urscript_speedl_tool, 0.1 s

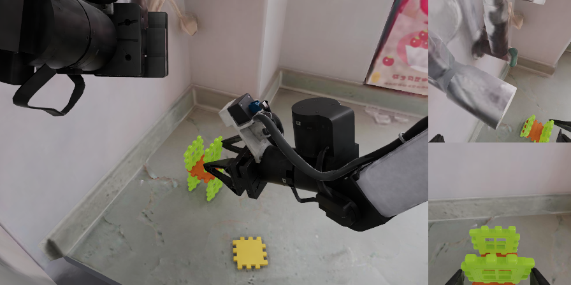R 0 386 360, -80 32 50, 53 -1 85, 54. L -118 180 346, 4 55 84, 100 1 -6, 92. Camera 494, -2 70 71, 100 2 0

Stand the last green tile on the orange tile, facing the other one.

speedl(in_tool([0.005, -0.001, -0.001, 0.04, 0.02, -0.05]), a=5) # right
rq_move(119) # right
speedl(in_tool([0.000, 0.000, 0.000, 0.00, 0.00, 0.00]), a=5) # left
rq_move(0) # left
